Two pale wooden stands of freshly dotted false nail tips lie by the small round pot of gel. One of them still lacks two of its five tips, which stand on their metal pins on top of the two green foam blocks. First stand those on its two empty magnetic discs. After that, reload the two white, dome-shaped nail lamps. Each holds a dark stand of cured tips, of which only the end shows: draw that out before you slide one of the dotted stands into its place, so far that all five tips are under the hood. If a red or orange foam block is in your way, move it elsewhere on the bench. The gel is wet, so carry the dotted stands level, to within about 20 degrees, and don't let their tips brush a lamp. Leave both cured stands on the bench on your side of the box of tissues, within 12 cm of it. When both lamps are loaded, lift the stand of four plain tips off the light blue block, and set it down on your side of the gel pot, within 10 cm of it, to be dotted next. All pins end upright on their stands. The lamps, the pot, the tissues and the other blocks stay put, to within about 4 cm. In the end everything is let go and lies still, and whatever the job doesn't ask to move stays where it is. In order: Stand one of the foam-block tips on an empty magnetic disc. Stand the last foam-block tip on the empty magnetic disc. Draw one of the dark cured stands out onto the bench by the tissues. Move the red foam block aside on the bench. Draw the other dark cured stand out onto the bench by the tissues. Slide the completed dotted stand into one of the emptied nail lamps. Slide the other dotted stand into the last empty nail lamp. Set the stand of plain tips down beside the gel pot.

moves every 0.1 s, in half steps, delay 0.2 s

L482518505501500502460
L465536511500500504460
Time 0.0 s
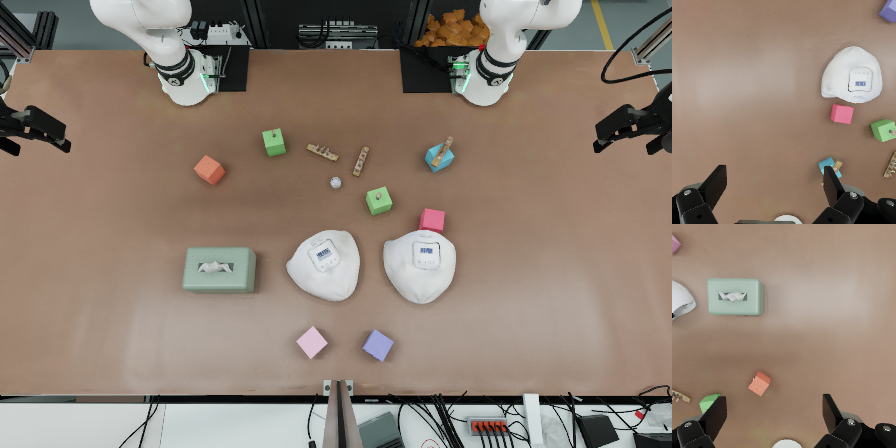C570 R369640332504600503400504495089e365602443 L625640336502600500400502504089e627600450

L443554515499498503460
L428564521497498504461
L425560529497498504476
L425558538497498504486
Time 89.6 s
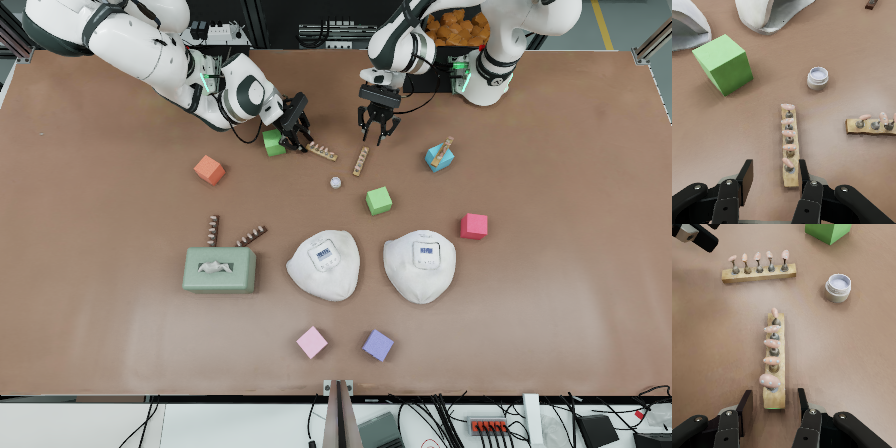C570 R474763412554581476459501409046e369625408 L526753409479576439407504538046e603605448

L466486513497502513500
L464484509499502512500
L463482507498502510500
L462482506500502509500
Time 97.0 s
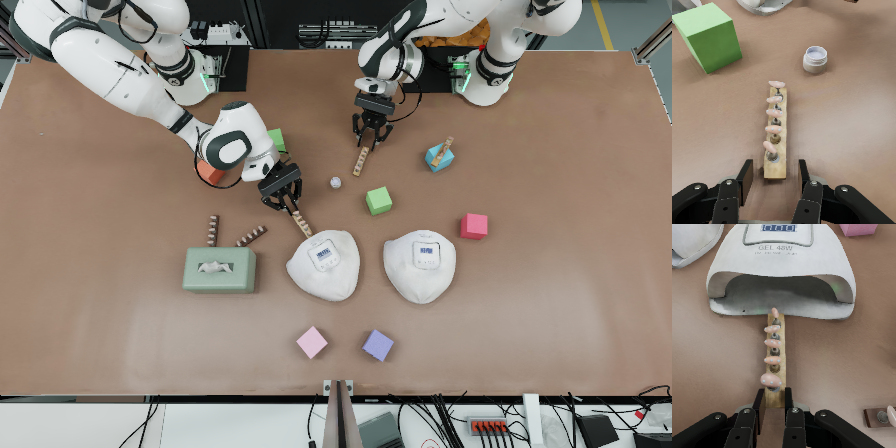C570 R466757349534581453419500442022e364628405 L522764411478575437406501533046e596615433

R496490500 L500496500
R496490502 L500496500
R497492504 L500496500
R497492504 L502496499
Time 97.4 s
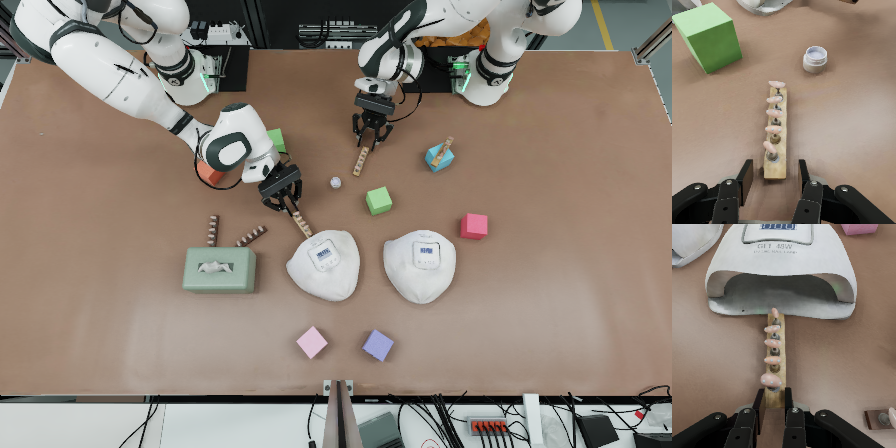C570 R465758349535581453419501442022e363629404 L522764411478575437406500533046e596615433

R496494504 L502496499
R496496504 L502496499
R494498505
R493498504
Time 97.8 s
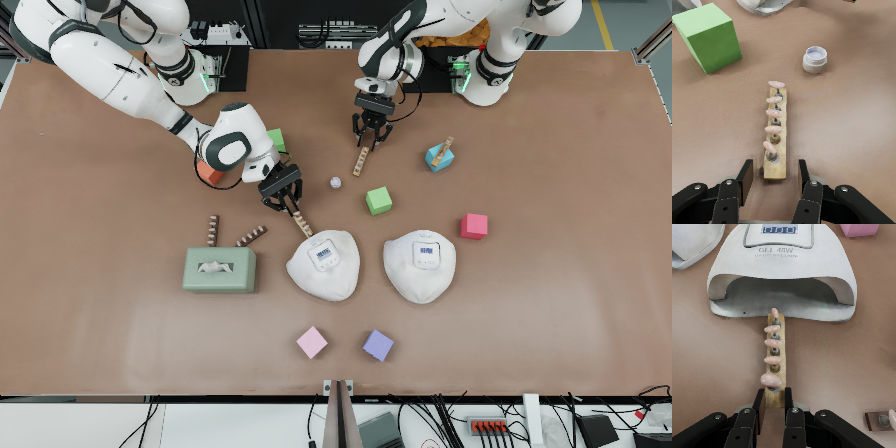C570 R466757349535581453419501441022e363629404 L522764411478574437406500533046e596615433

R495496503
R496496502
hold
hold
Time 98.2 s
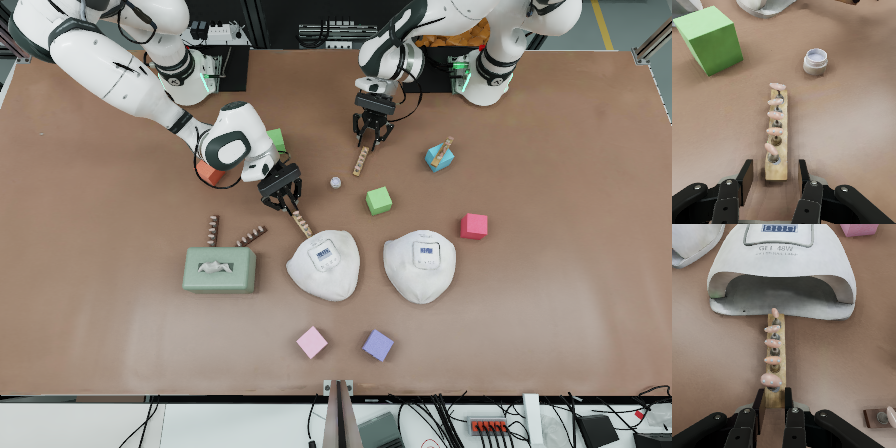C570 R465757349535581453419500441022e363629405 L523764410478574437406501533046e597614433

hold
hold
hold
L498502501501498502460
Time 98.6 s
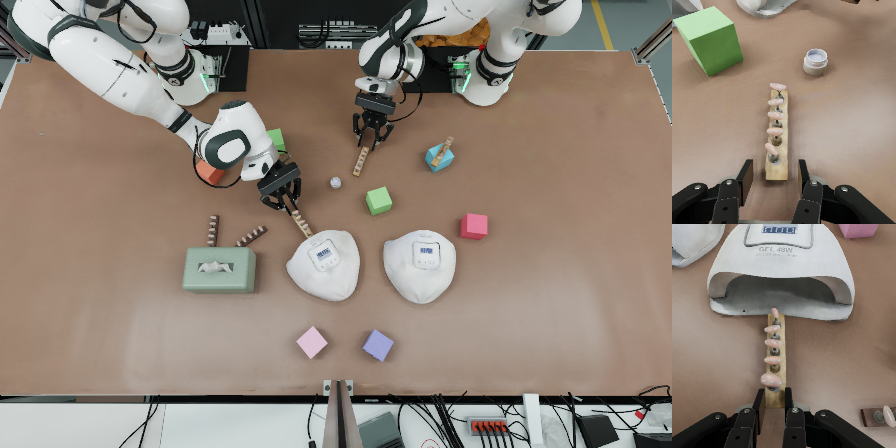C570 R465756349534581452419499441022e363628405 L523763410478574437406501533046e597614433

L498502501501498502460
L498502501501498502460
L498502501501498502472
L498502501501498502478
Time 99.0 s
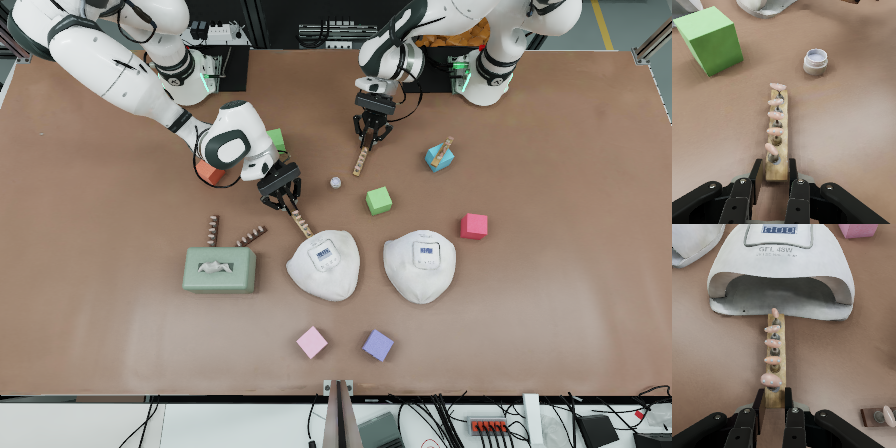C570 R465756349534581452419500441022e363628405 L523763410478574437406501533025e597614433

L498502501501498502478
L498502501500500500478
hold
hold
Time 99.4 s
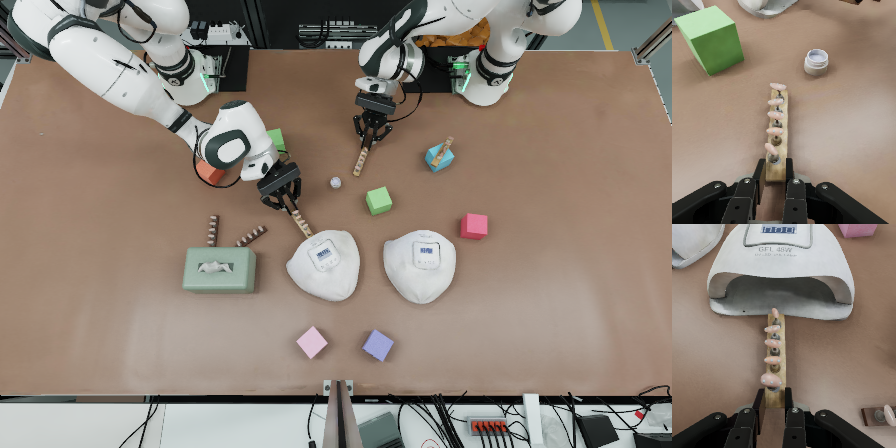C570 R465756349534581452419500441022e363628405 L523763410478574436405500533022e597614433

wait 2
R511508486 L498478501
R522514473 L500454500
R530518462 L510430484500496500490
R538524456 L523410466499496498490
R537528461 L532414457496496497490
R537530461 L549422442496494497490
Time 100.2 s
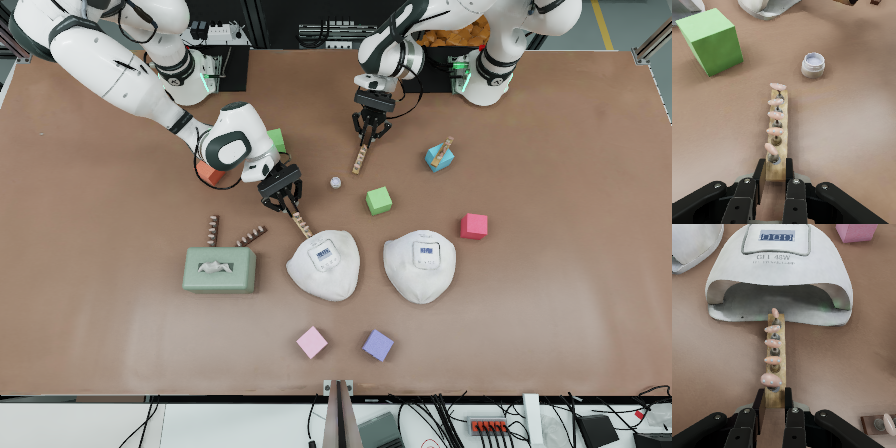C570 R466756347535580451419500442022e364629404 L522760411478575437405499531022e598612437

R536530460 L559434434496490497490
R533528459 L561444434498490496490
R534526456 L564450427498488496490
R535526453 L564454423498488496490
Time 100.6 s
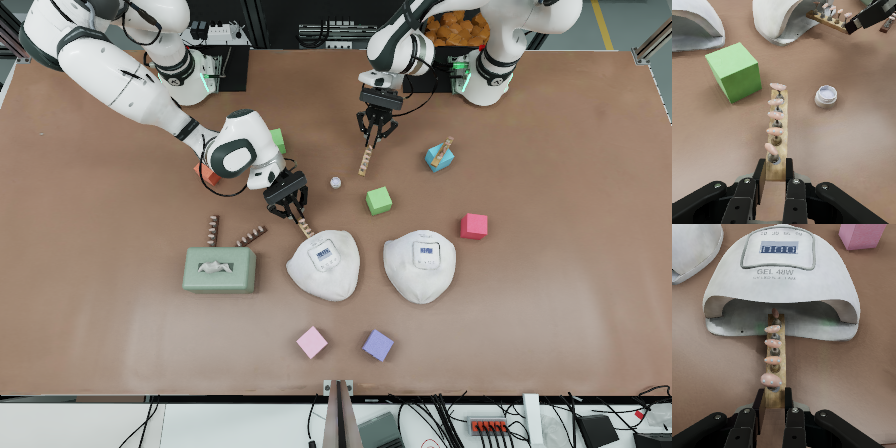C570 R471757342535580451419500442022e366632402 L526750403481574436404498527022e605605447

R534524456 L562458424498488496490
R536526455 L563468421500486496490
R536526455 L564476418500484496490
R534528456 L563484421500486496490
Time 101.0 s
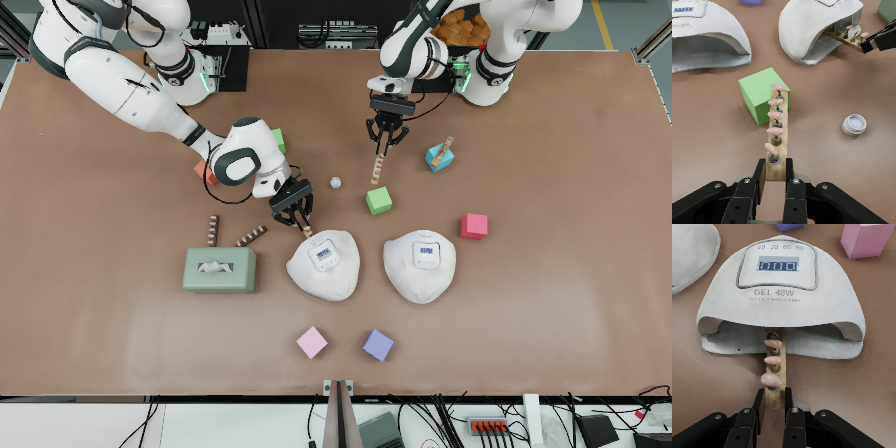C570 R475757336535580451418500442022e368636399 L534744393485574434402498520022e609602453

R532528457 L561498422503486496490
R532528457504498504490 L560508418504486498490
R531530460504498504490 L552514420502486499490
R528530463 L546526418502488499490
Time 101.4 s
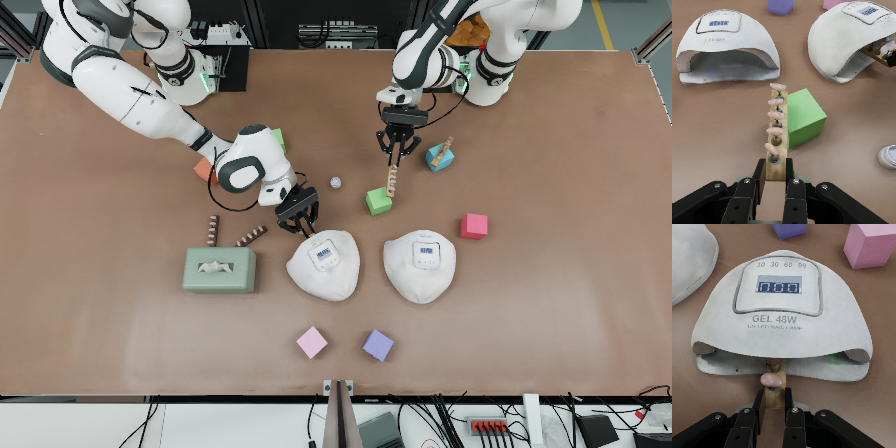C570 R479756331535579451418500442022e371640397 L543743382492573433401500511022e611601453

R524532468 L540538419504488500490
R519532470504498504490 L535548422504488500490
R513532478504500504490 L524548436504490500490
R511530481503500505490 L516554447504492500490
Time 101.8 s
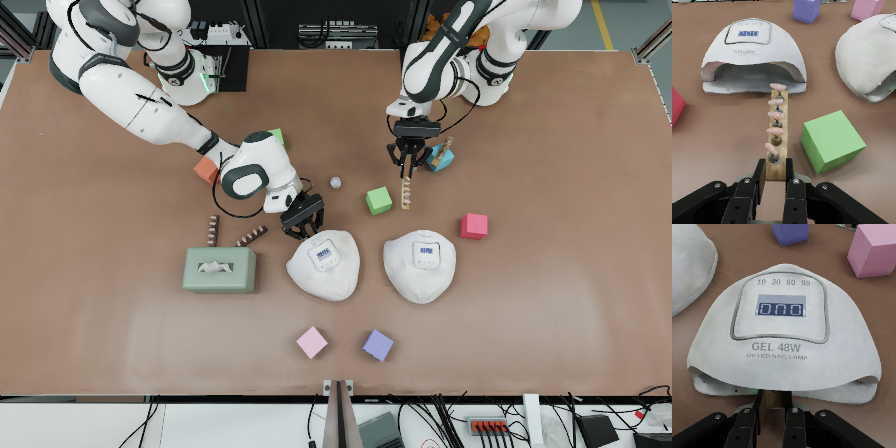C570 R483756326536579451419501442022e372643396 L552743372498573432400500504022e613602449

R508530485503498505490 L507554456503494501490
R506530486504498507490 L504552460
R506530486504498507490 L503548462
R505532488504498507490 L503544467503496501490
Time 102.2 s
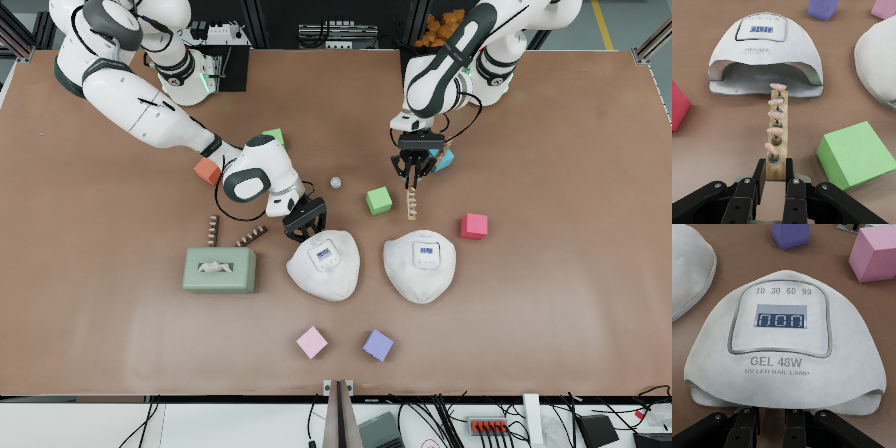C570 R485757324536579451418502442022e373645395 L555748367501574432400501500022e613604442

R504532489504500507490 L504540469
R504532489504500507490 L504536469
R504530489504500507490 L504534469
R504530489503498505490 L505534470500498500490
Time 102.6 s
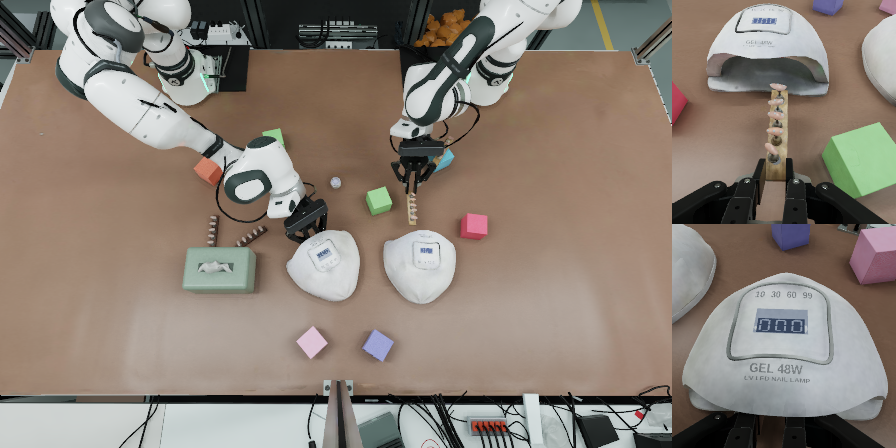C570 R485757323536579451418501442022e374646395 L556752365502574433400501498022e613607436

R504528489503498505490 L503532471
R504528489503498505490 L503528476
R502528490503498505490 L501524479
R503528492503498505490 L501522479
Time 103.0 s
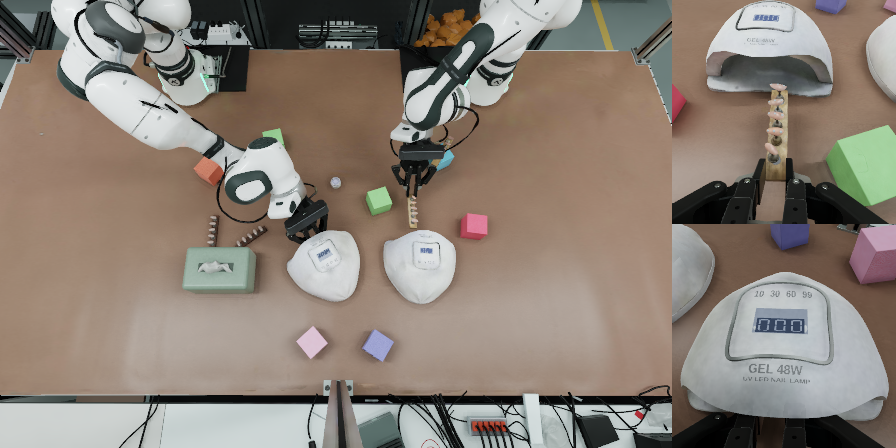C570 R485757323536579451418501443022e374646394 L557754363502574433400501497022e613608434

R504524494503498505490 L502520481
R503520496 L502518481
R502512499 L501520484
L499516489
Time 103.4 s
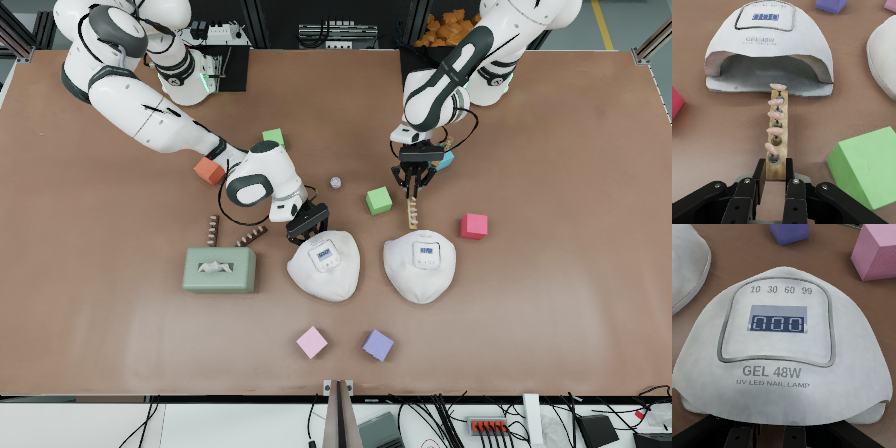C570 R486760321535581452418501442022e375648394 L557754362502574432400501497022e613609432

R496498502 L499510494
R495498503
R495498503
R495498503 L501492502
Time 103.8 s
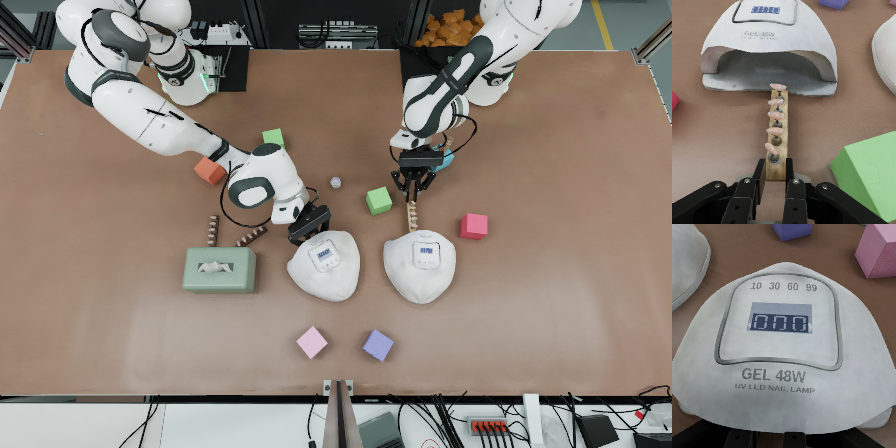C570 R486761321535581452419500442022e375650393 L557757360502574433400500497022e614611429

R495496503 L501492502
R495496503 L501492502
R495496503 L501492502
R495496503 L501492502
R495496503 L501492502
R495496503 L501492502
R496496504 L501492502
R496496504500500500524 L501492502
R495496503500500500524 L502492504
R496498502500500500524 L502494504
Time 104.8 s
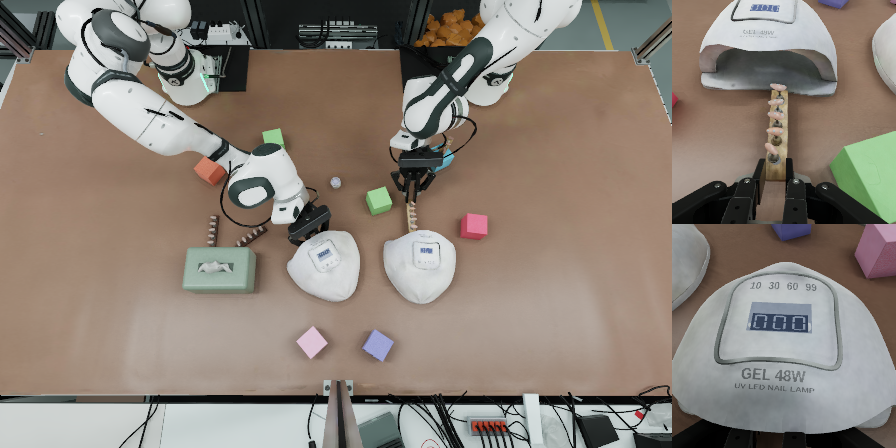C570 R486761321534581452419500442022e375650393 L557757360502575433400500497022e614611429

R498498501500500500515 L503496505
L503498505
L503500505
L502500504
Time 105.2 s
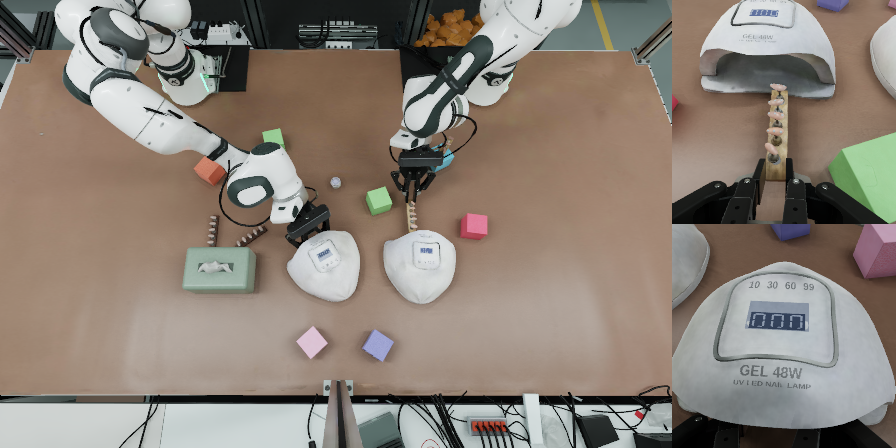C570 R486760321534581452419500442046e375649393 L556757360502574433400500497022e614611429

hold
hold
hold
hold
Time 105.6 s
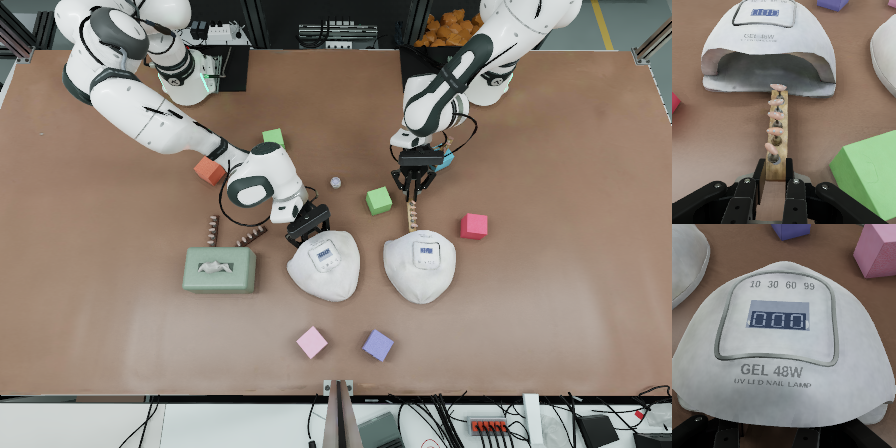C570 R485760322534581452419500442046e375648394 L557756360502574433400501497022e614610430

hold
R490498516 L501508484
R480494530 L502514468
R462486553 L503518449
R449476568 L502524434
R456472556 L499528445
R453458557 L494534445
R455446557 L494540443506500504490
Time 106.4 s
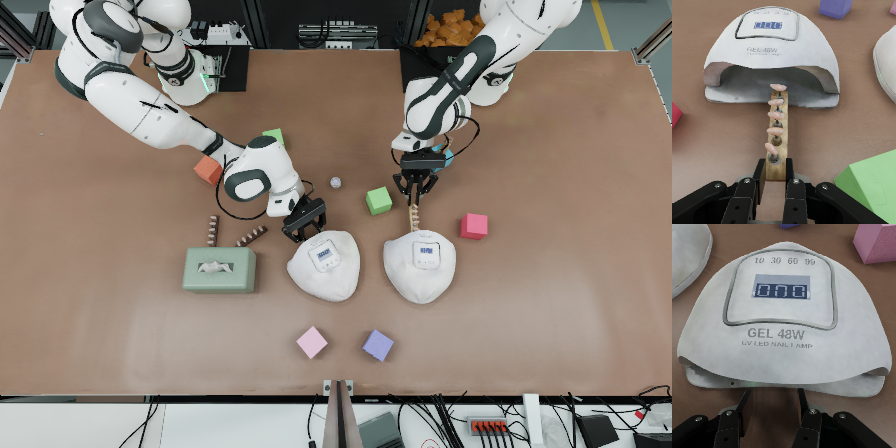C570 R482761328533582454419500442046e373644395 L558755355503572431400501497022e614611429

R462446553 L493540445506500504490
R448442544 L494540440506500504490
R436440537495500498500 L494540436509500504490
R439446526494502496500 L494540443509500504490
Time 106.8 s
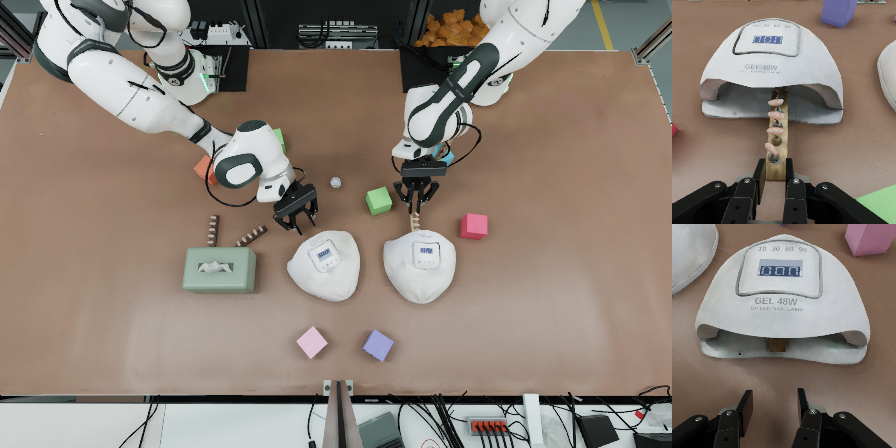C570 R475756336533583454418500442046e368636400 L558755349504572430400502496022e615612426

R428450516494502496500 L493540438509502504490
R420454507494504496500 L495540437509502504490
R429460502496502496500 L494540445509502504490
R424462496496504496500 L494540440507500505490
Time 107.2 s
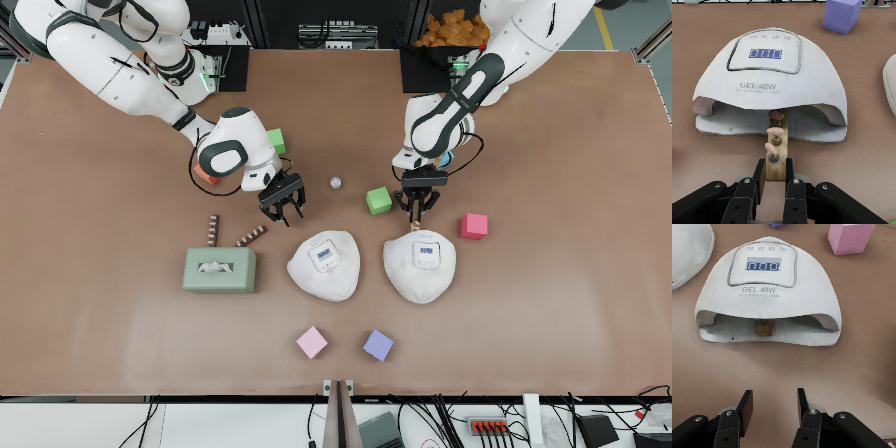C570 R466750340532582453418500443046e364627406 L558755342504572430400502496022e615615423

R422462492496504496500 L495540437506500504490
R433464491496502496500 L496542444506500504490
R430464490494502496500 L496542448509502504490
R432464490495502498500 L497544454509502504490
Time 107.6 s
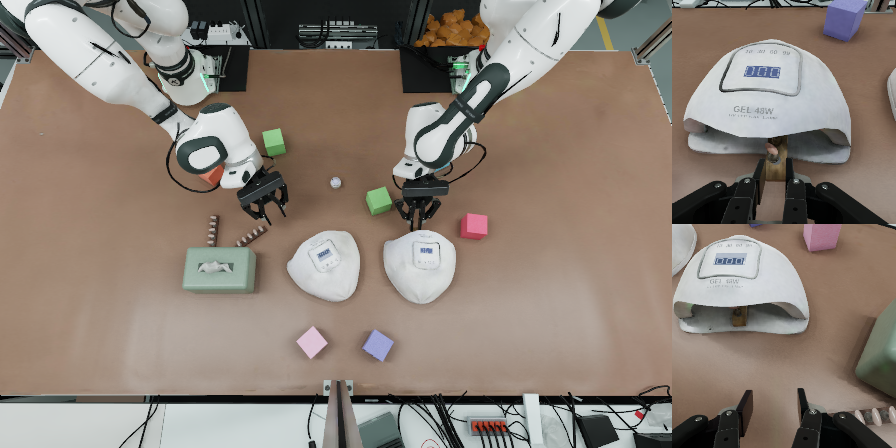C570 R453747339531583453416500446046e359621411 L558755335504572430400502496022e616617420

R436464490495502498500 L499542458509500504490
R456468493 L499540467508500503490
R463470494495500498500 L497540472508500503490
R470474495495500498500 L497540477509500504490
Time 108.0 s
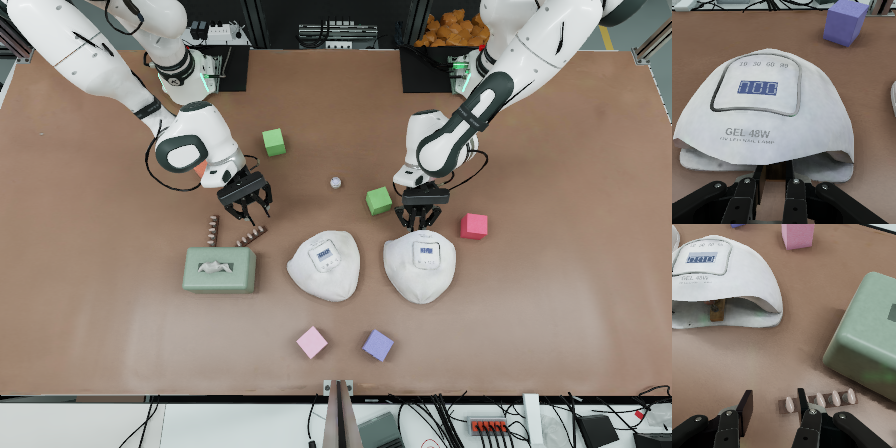C570 R442745338530583452415500448046e356618416 L558755330503572430400502497022e617619417

R472474494494498496500 L498540479509500504490
R474476493494498496500 L501540479509498504490
R478476491496498496500 L502542481508498503490
R483476493 L502542481508498503490
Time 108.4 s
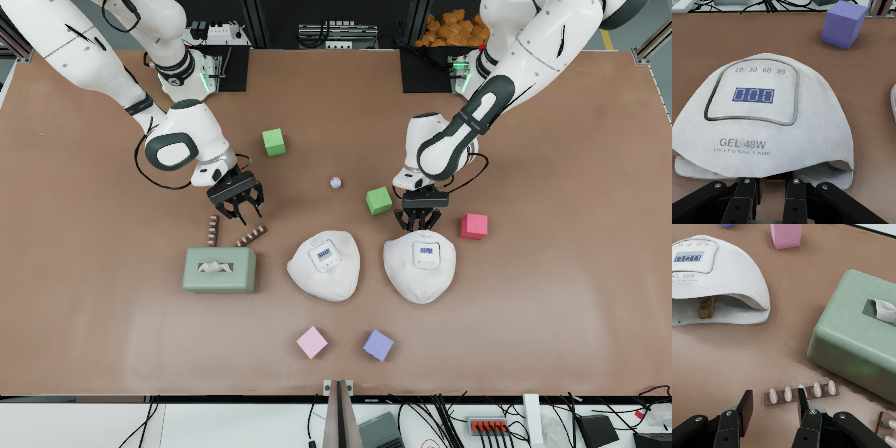C570 R437743338529582451414500449046e355616418 L558755328503572430400502497022e617620416

R486476494 L502540481508498503490
R486476494 L503540480508498503490
R485476492495498498500 L503538480508498503490
R489478492 L503538480508498503490
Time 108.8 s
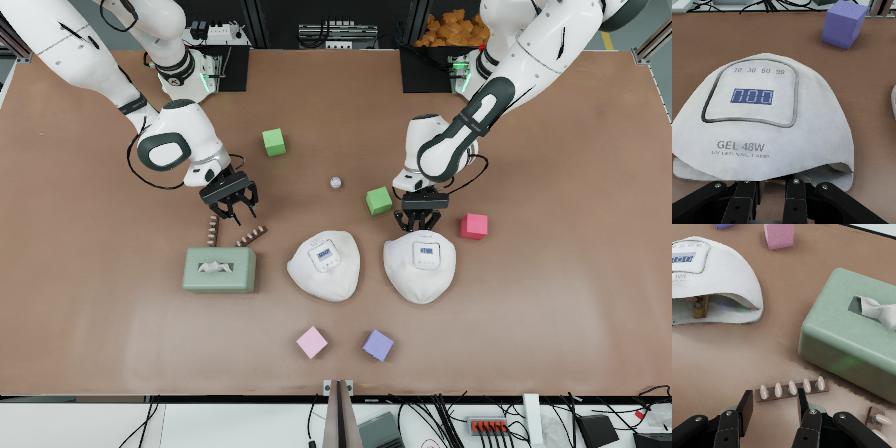C570 R433743337529582451414501450046e354615419 L558756327503572430400502497022e617620416

R495480494 L504538482508498503490
R500480496495496498500 L503538483508498503490
R502482495495496498500 L503536483509498504490
R502480495 L504536485509498504490
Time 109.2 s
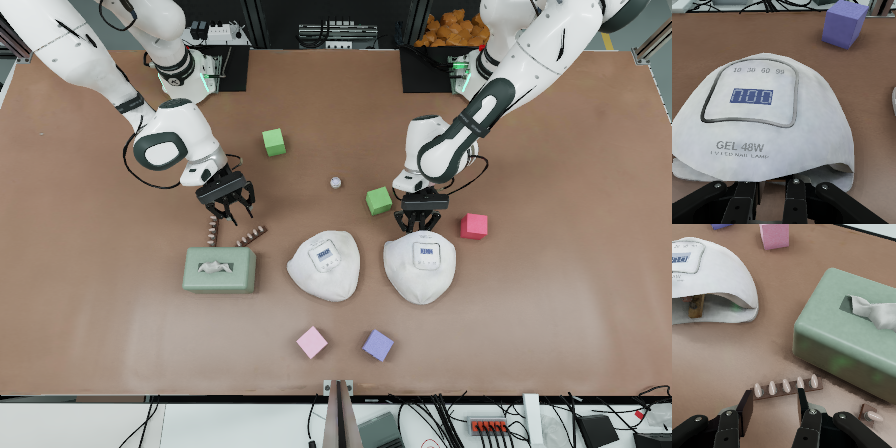C570 R431742337528582451413500450046e353614420 L558756327503572430400502498022e617621415

R502480495 L504536487506498504490
R503482492 L503532492505498502490
R503486492 L499522498
R503490492 L496510504
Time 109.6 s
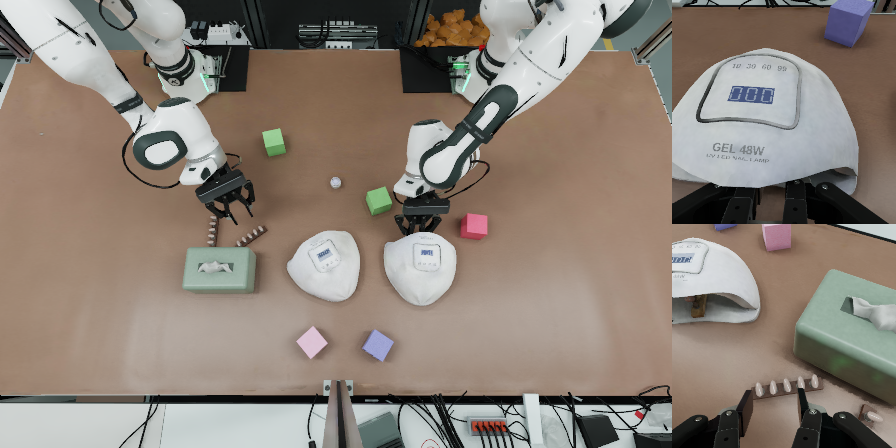C570 R431741337529582451414500449046e354614421 L559758324503573432400501497022e618623413

R504496494 L495500507
R504500496 L497492508
R504502498 L497492508
R504504498 L497492508
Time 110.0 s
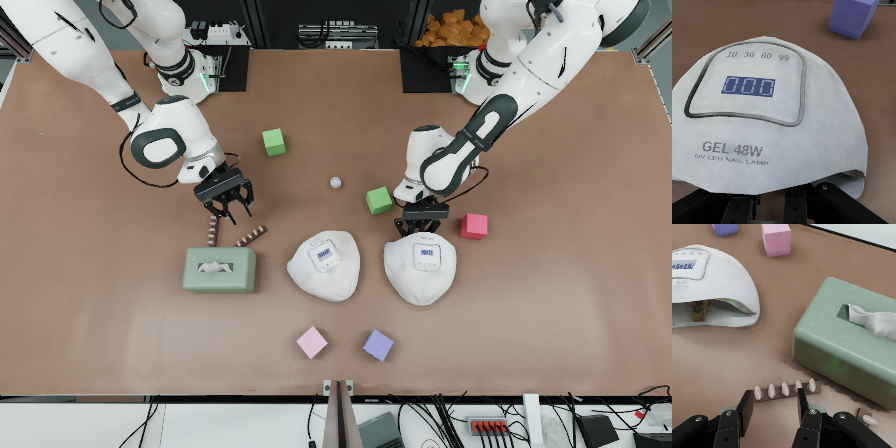C570 R431739336530581449414499449046e354613422 L559761324503574433400500496022e618625411

R504504500 L499492507
R504504500 L501492506
R504504500 L503492505
R504504500 L504494504
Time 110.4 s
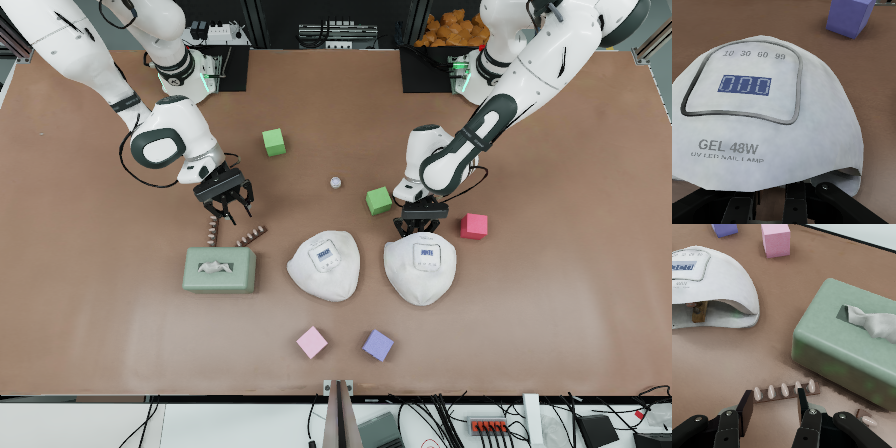C570 R431739336530581449414499449046e354613422 L558761324502575433400500497022e618625411

R504504500 L506492504
R504504500 L506492504
R504504500 L506492504
R504504500 L507494501
R504504498 L504496500
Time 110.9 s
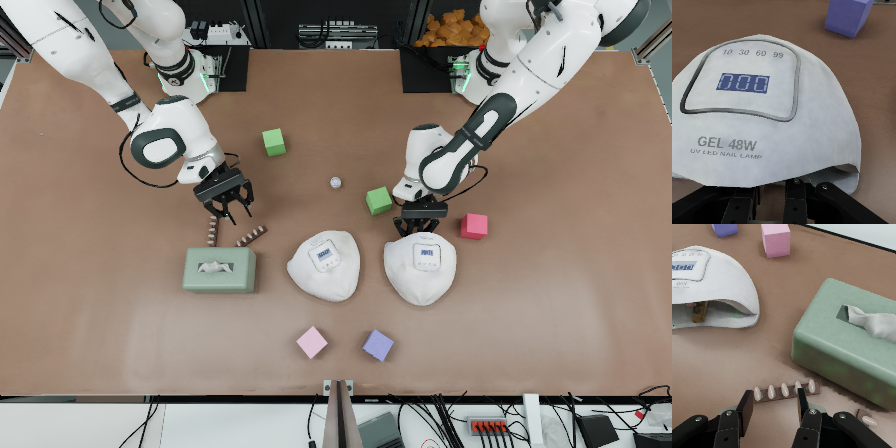C570 R431739336530581449414499449046e354613422 L558761325502575433400500497022e618625411

R502504499 L504498498
L503500496
L503502496
L503502496
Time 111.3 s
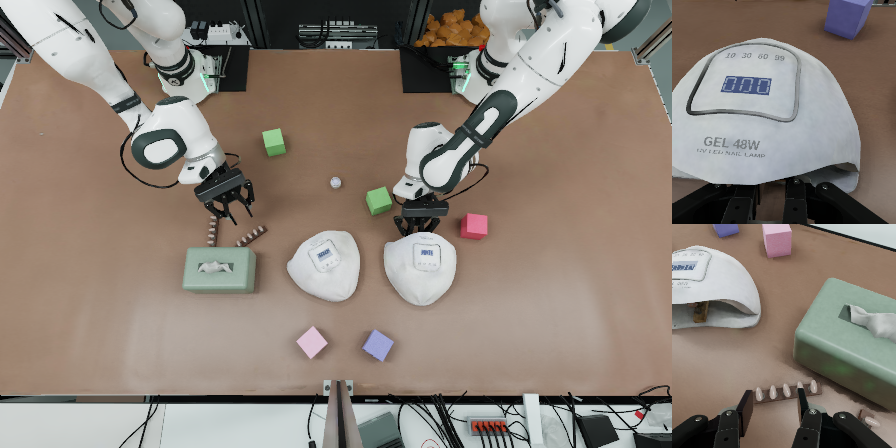C570 R432740336530581450414500449046e354613422 L558760325502574433400500498022e618624412

L502502499
L502504499
hold
hold
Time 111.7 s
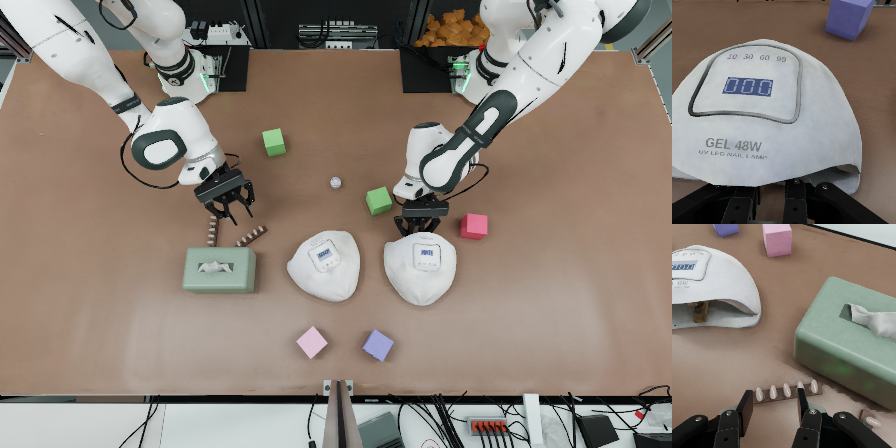C570 R432740336530581450414500449046e354613421 L558760325502574433400501497022e618624412

hold
hold
L499502498500500500524
L499502498500500500524
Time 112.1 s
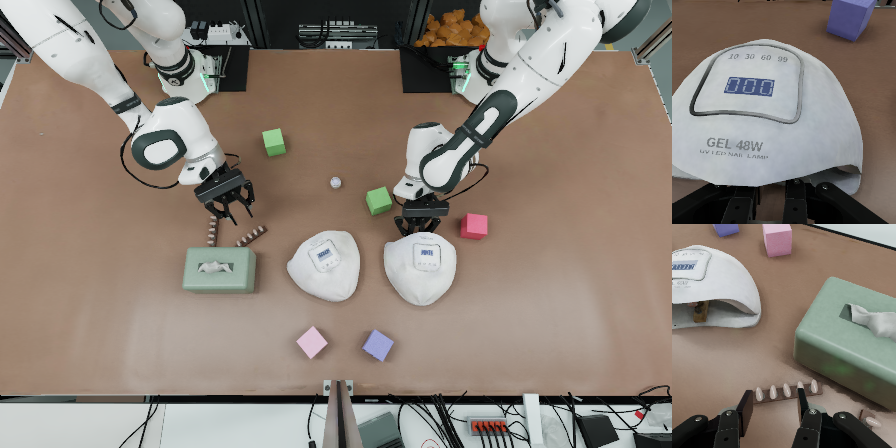C570 R432740336530581450414500449046e354613421 L558760325503574433400500497022e618624412

L499502498500500500524
L497502499500500500515
hold
hold
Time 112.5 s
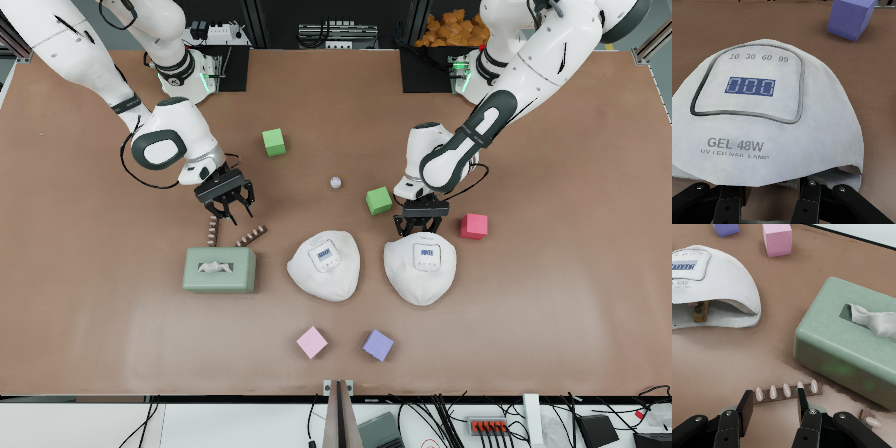C570 R432740336530581450414500449046e354613421 L558760325503574433400500497044e618624412

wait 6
L499486521
L498470541
L498442575
L500412603
L510400614502506499500
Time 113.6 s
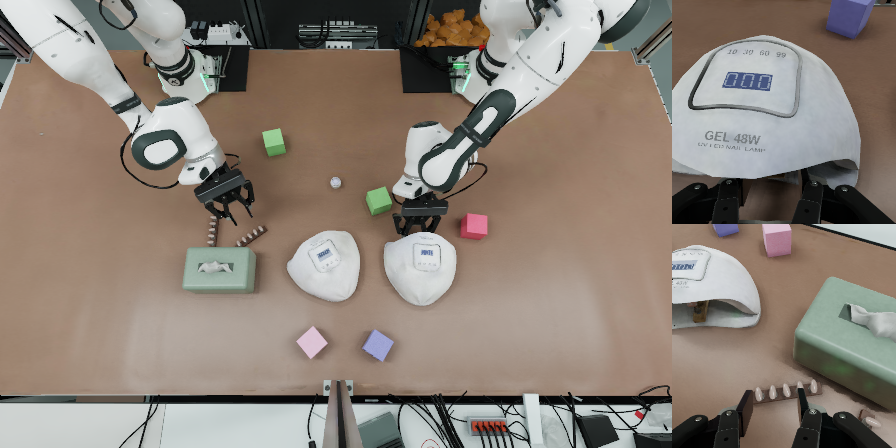C570 R432740336530581450414500449046e354613421 L557760327503575433400500496046e617623414

L519400614506510499500
L531410610511512499500
L532434580508510498500
L538446579514514497500
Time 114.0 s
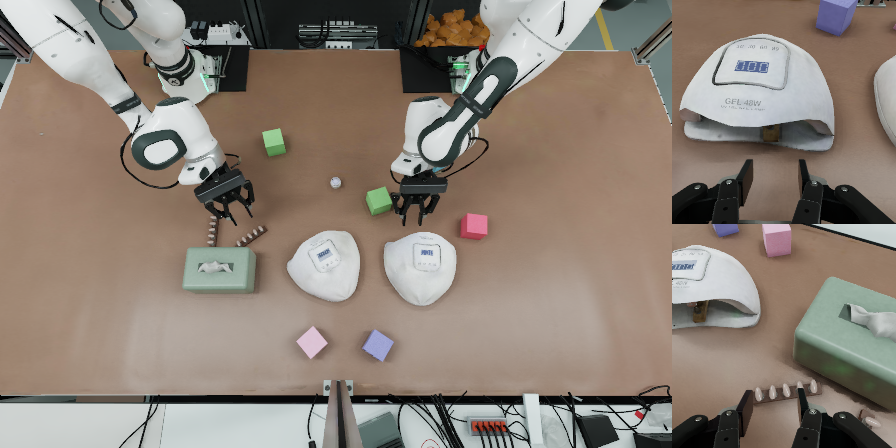C570 R432740336530581450414500449046e354613421 L555750340501576435400499497046e617614424

L538456584521520496500
L538458593527524495500
L544454596527528495500
L543450595524528495500
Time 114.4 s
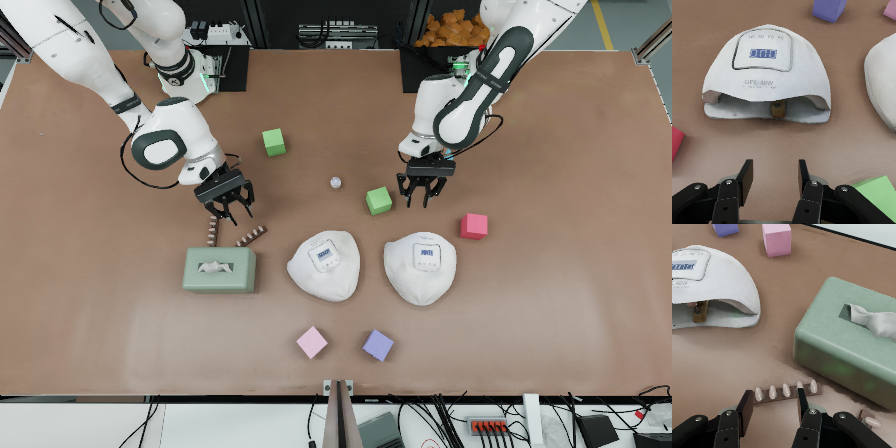C570 R432740336530581450414500449046e354613421 L558744352498582442400499502046e618606437

L539456572516522496500
L538458566512520496500
L538460575515524495500
L542460587523530493500
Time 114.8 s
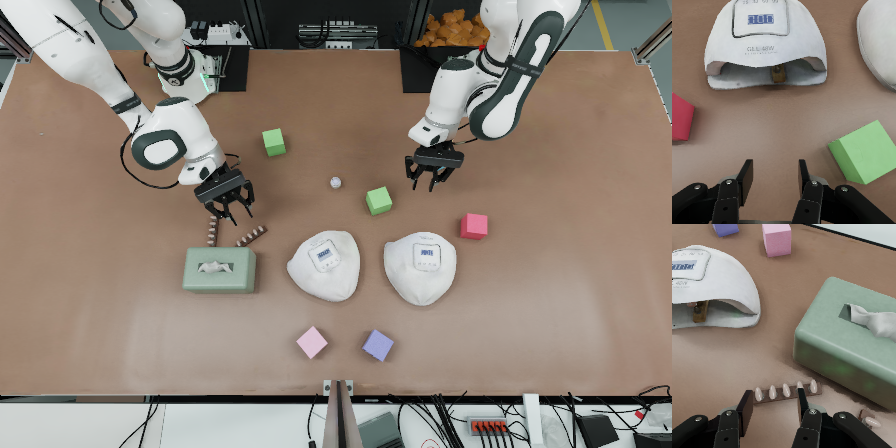C570 R432740336530581450414500449046e354613421 L562740364494590456401499512046e619601449

L538460579519530493500e525482624
L542460588525534492500e544484619
L547462597529536490500e559488609
L537464578523532493500e556492588
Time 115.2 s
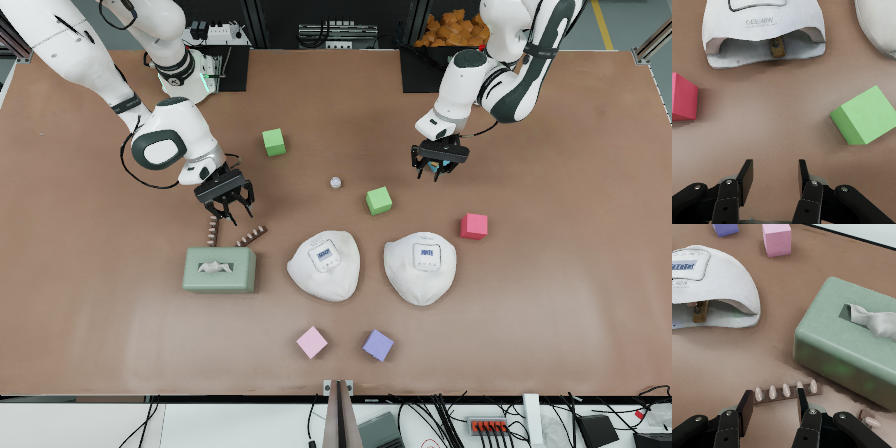C570 R432740336530581450414500449046e354613421 L566738372493594467402500520046e619599461

L533468566521530494500
L531476552519526493500
L531484545518524491500
L524486530512520494500
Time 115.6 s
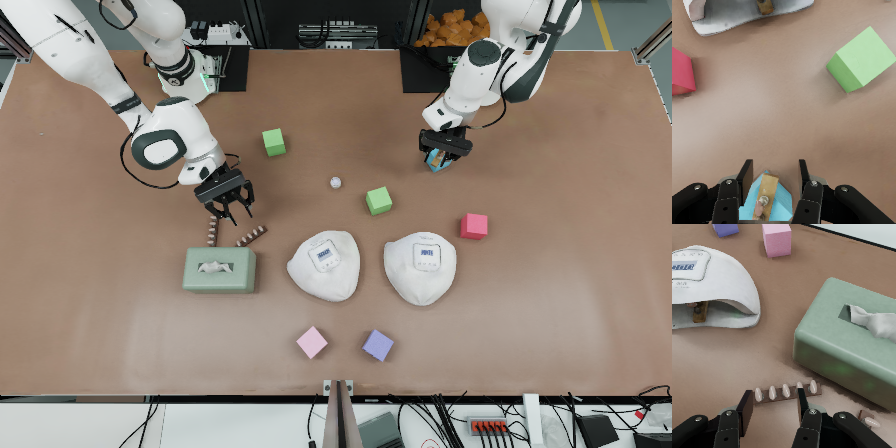C570 R432740336530581449414500449046e354613421 L572736384494598483406500534046e624597470

L517492521509518495500
L513494513510516497500
L512498510508514498500
L510498506508514498500
